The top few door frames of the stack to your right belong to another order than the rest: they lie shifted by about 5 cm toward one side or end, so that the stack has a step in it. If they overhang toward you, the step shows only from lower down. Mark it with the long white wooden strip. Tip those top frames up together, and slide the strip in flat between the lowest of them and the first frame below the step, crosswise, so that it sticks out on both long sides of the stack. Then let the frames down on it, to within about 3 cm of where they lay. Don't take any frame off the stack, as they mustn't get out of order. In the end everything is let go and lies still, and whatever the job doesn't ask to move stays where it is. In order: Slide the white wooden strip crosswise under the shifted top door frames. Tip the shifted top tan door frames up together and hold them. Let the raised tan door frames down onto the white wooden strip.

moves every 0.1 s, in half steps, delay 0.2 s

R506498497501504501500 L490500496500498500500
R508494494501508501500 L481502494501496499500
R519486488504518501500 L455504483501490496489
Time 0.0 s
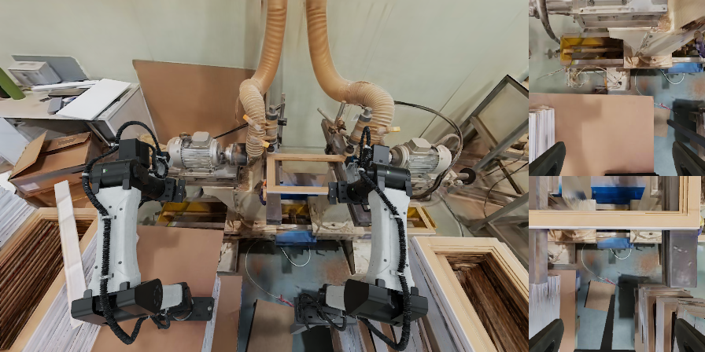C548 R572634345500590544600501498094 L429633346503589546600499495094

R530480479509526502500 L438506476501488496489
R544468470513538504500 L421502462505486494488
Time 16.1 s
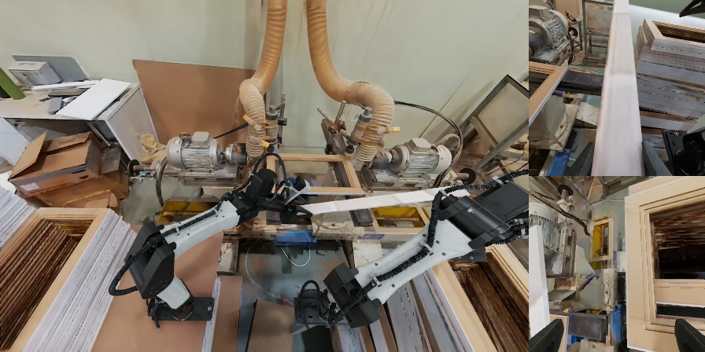C548 R631617306563572529497539408094 L545639335596528496501484401040

L546472542531486487490
L537478542528486490490
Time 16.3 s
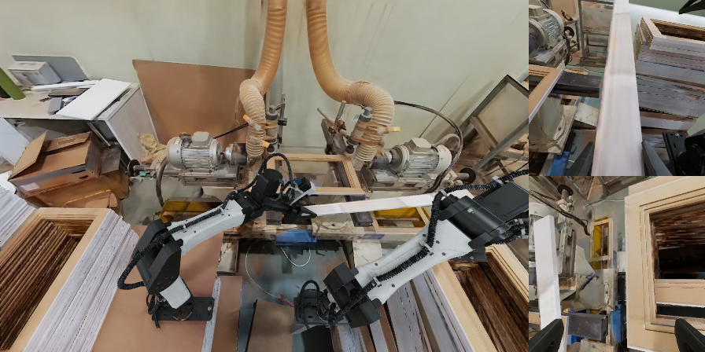C548 R631617306563572529497539408094 L549639334596529494498485401040

L534480545528484490490
L534478545528484490490
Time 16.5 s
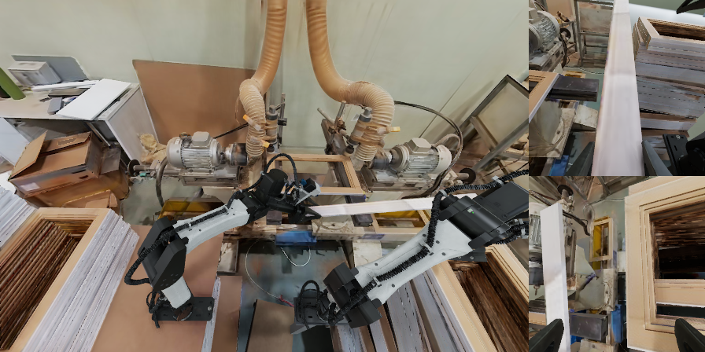C548 R631617306563572529497539408094 L551639334596529492496486401040

L531482543525484490490
L530484541524484492490
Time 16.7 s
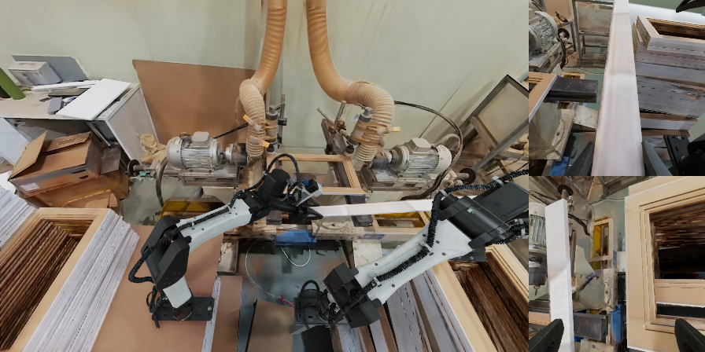C548 R631617306563572529497539408094 L553640334595529492495487401040

L530484544524482492490
L530484544524482492490
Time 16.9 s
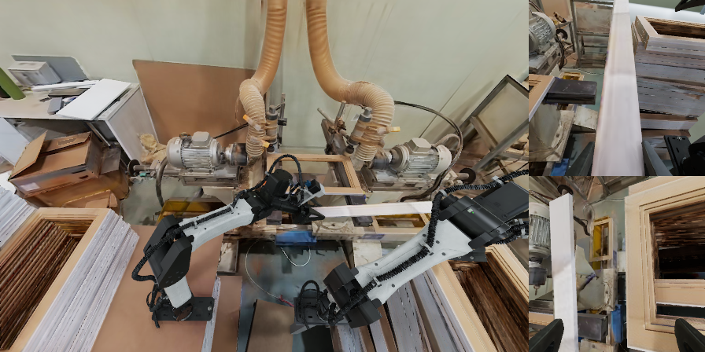C548 R631617306563572529497539408094 L555640333595529491494488401040

L524484544524482492490
L520482546524482492490
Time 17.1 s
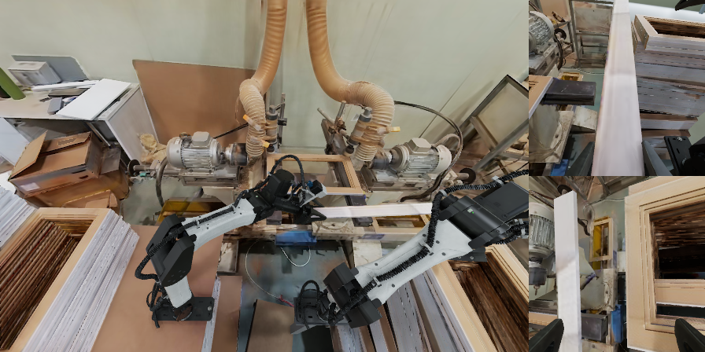C548 R631617306563572529497539408094 L556640333595529490493488401040

L516482547522480493490
L515480546522480491490
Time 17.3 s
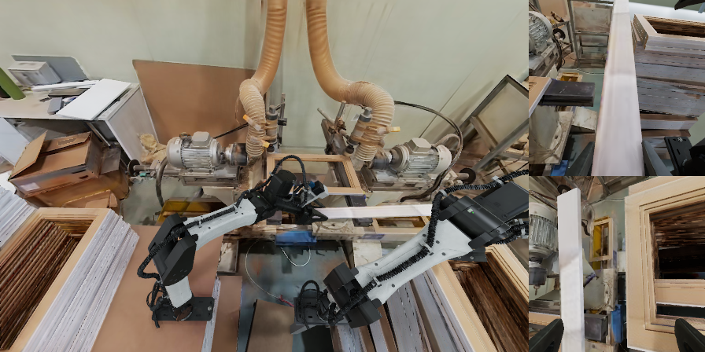C548 R631617306563572529497539408094 L557641333595529490493488401040

L515480546522480491490
L515482546522480491490
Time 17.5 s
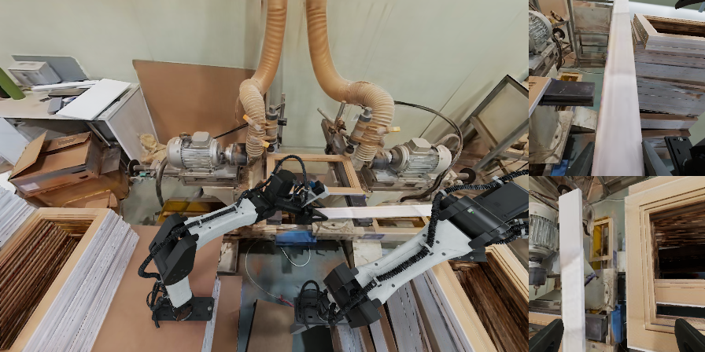C548 R631617306563572529497539408094 L557640333595529490493488401040

L515480543522482491490
L511476538519484491490
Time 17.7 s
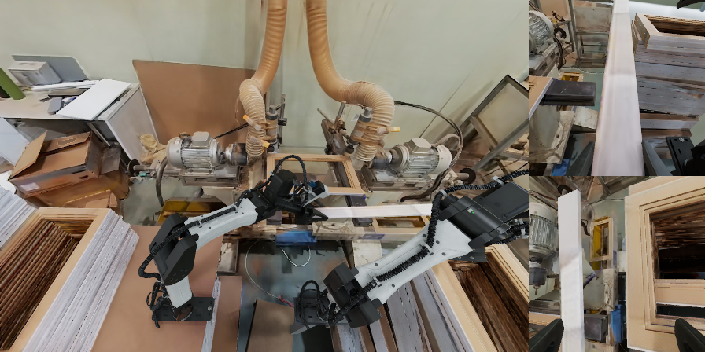C548 R631617306563572529497539408094 L557641333595530491494489401040

L510472531516488488490
L508470521514492488490
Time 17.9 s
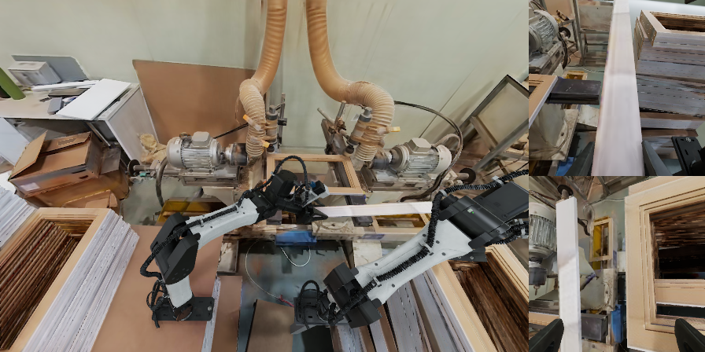C548 R631617306563572529497539408094 L558642335595531494497491400040

L506476514509496490490
L503484508505498494490
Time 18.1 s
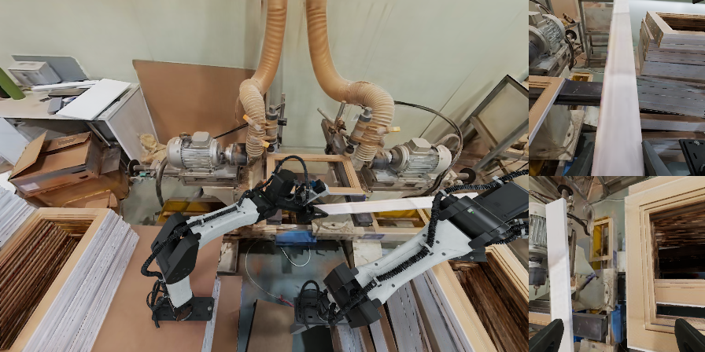C548 R631617306563572529497539408094 L558641337595530498499495400040

L502490504
hold
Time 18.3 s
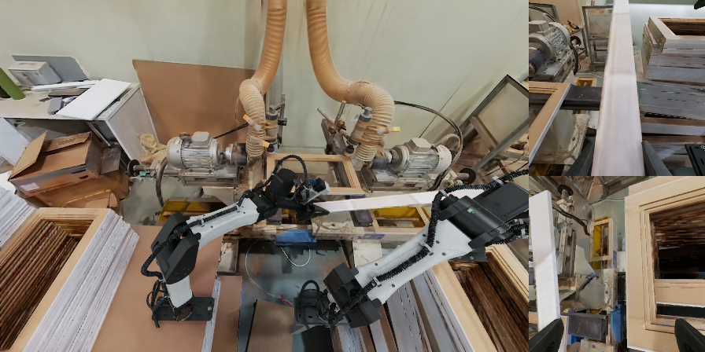C548 R631617306563572529497539408094 L559639338596527500500498400040

hold
L499506499
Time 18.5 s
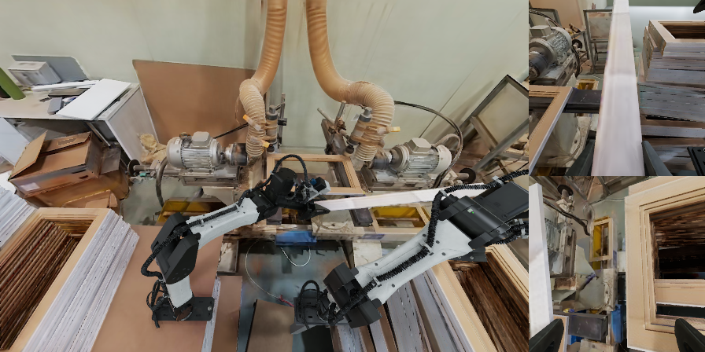C548 R631617306563572529497539408094 L559638338597526500501499400040

L499506499
L499506499
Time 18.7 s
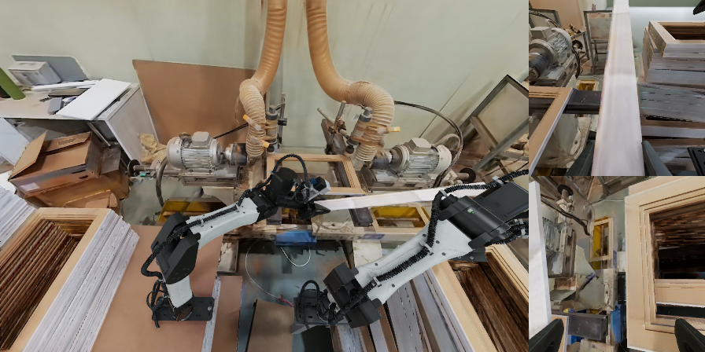C548 R631617306563572529497539408094 L559638338597526500501499400040

L499506499
L499506499
L499506499
L499506499
L499506499
R506506500499500501500 L501506499
R510512501499498504500 L504506498
R524528500499496510500 L513506495499498504490
R537544498499494516500 L520504494499498507490
R545554501499490518494 L531500487498498509490
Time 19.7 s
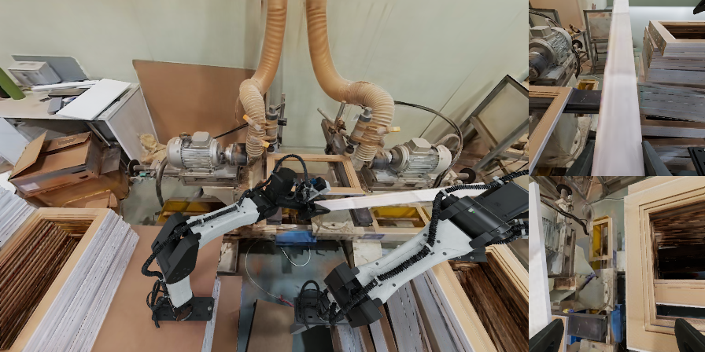C548 R631618305562573528496539408094 L559638339596526500501499400040

R547558505501486520494 L536500484498498511490
R547556511502484518493 L539504484498496514490
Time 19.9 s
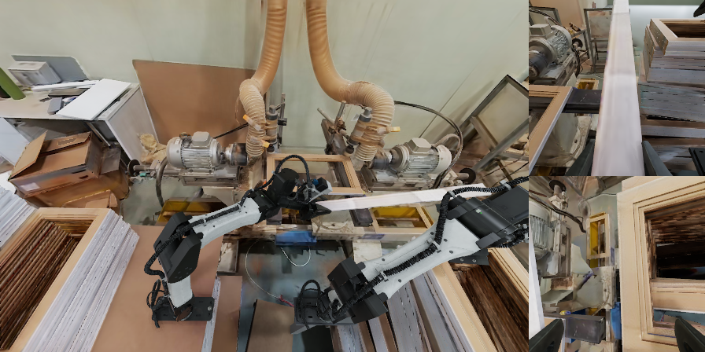C548 R635621304559576527493538408093 L561638338596527501501499400040

R547552511504484517500 L538512486498496517490
R547548511503484514500 L536516487497494519490
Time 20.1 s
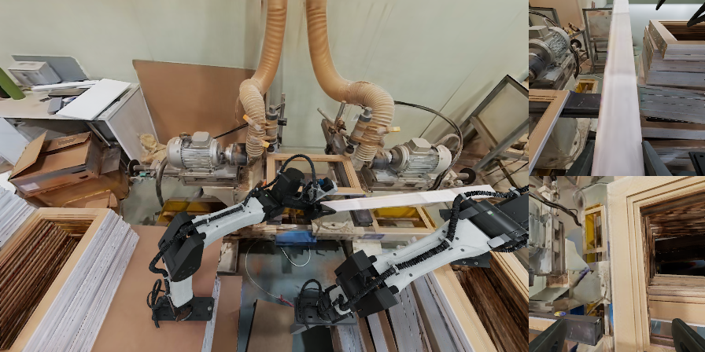C548 R638627304553580528491538408088 L565637337596528500501499400040

R549544509505484510500 L536520487497494519490
R543534510504486504500 L536520487498494520490
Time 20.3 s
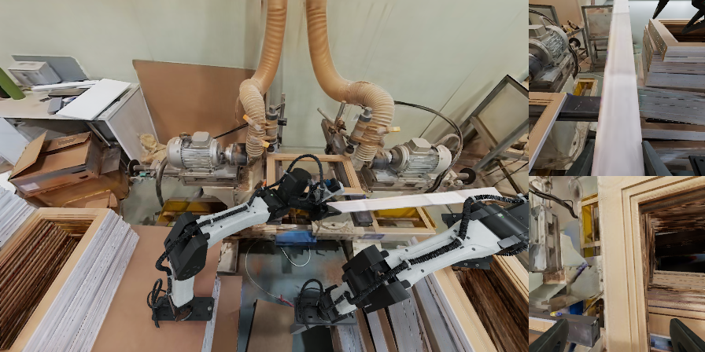C548 R642632304546584529491537408086 L568637336595530501501499400040

R540526510504488498500 L536518487498494520490
R529512510504490496500 L522516491498496517490
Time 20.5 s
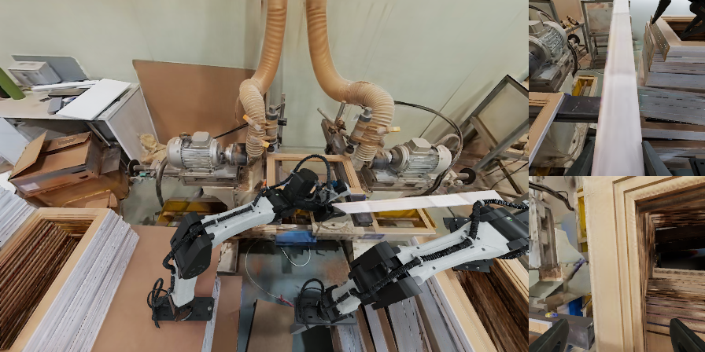C548 R645637304541586530491537408086 L572637335594533501502499400040

R527514509503492494500 L517516491498496514490
R527516506501494496500 L515514492498496514490
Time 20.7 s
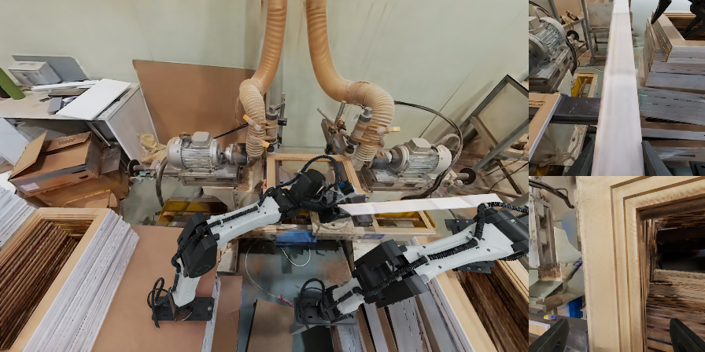C548 R647639305540586531492538408086 L576638334593536502502499400040

R526518505501494496500 L518512492499496513490
R527518503501496496500 L517510491499496513490
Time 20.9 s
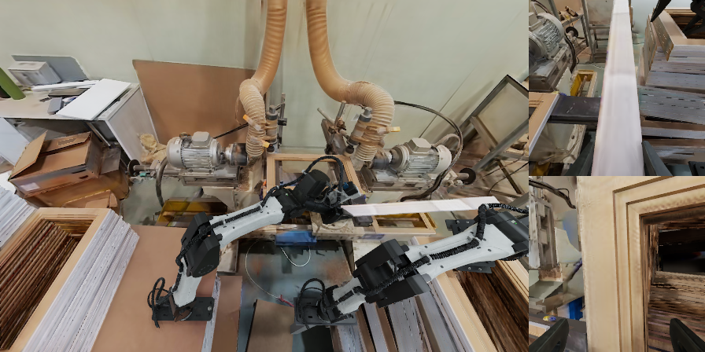C548 R648640305540586532493538408086 L577638334593538502503499400040

R524518503501496496500 L511510488498498511490
R524514503501496496500 L508510491499498510490
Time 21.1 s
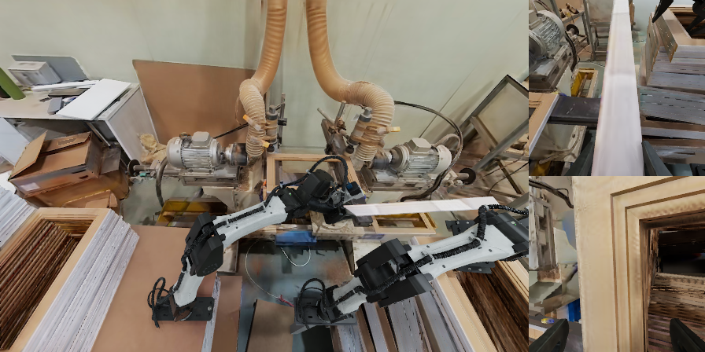C548 R650641305540586532493538408086 L579639334592539503504499400040

R524514503501494496500 L507510493499498510490
R523514502503494497500 L507510493499498510490
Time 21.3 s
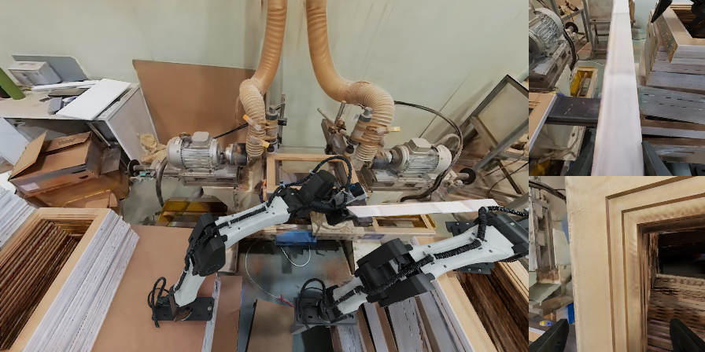C548 R651642305541586532493538408086 L580639333591541503504499400040

R521514503503494497500 L507508493499498507490
R516510504 L504508493499498507490
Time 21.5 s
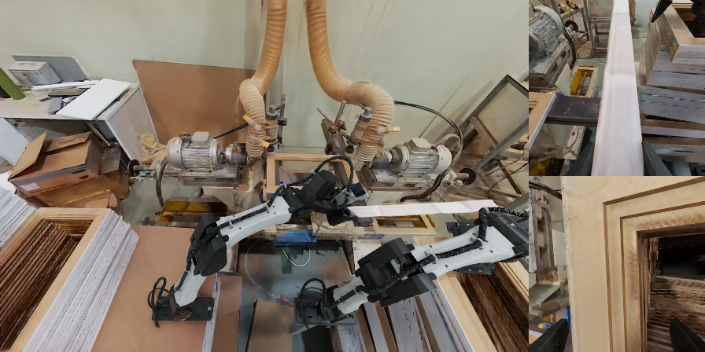C548 R652643305541586532493538408086 L581639333591542503504499400040

R512506505 L501506493499498507490
R510504504 L500504494
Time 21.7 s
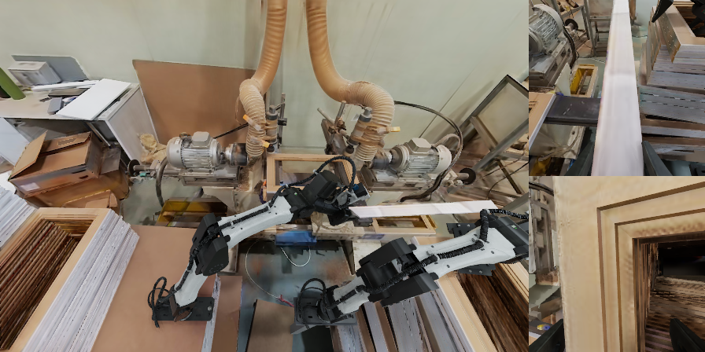C548 R653644305541586532493538408086 L582639333590543503504499400040

R510502504 L500504494
R510502504 L500504494
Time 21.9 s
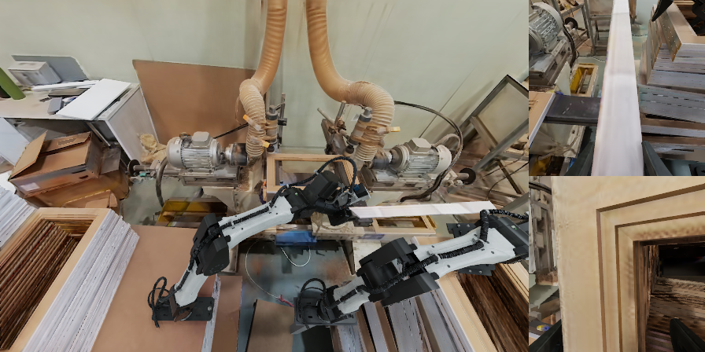C548 R653645305541585533493538408086 L582640333590543504505499400040

R507502504 L500504494
R504502501 L500502494
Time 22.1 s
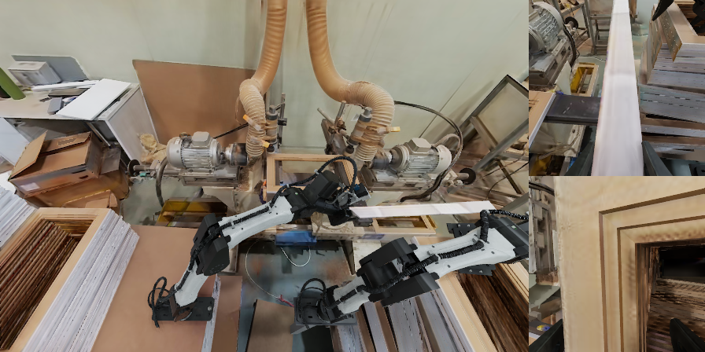C548 R653645305541585533494539408086 L582640333590544504505499400040

L498502496
hold
